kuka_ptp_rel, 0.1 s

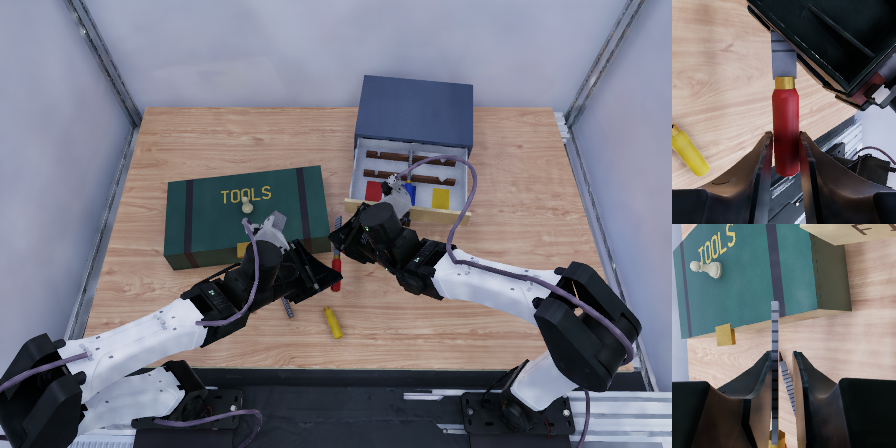R joints 49 89 52 6 13 61, 302 26 141, 72 47 -51, -1 -73 -68, 14. L joints -47 60 29 3 -1 -64, 211 40 152, 61 -64 -47, -2 -61 80, 19. Camera -176 13 974, 52 2 -85, 1 -100 -1

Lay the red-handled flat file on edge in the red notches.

R: PTP_REL {A1 0.14, A2 0.34, A3 -0.07, A4 0.40, A5 0.13, A6 0.09}
R: GRIP(12.1)
L: PTP_REL {A1 0.04, A2 -0.02, A3 0.03, A4 -0.01, A5 0.12, A6 -0.02}
L: GRIP(0.0)
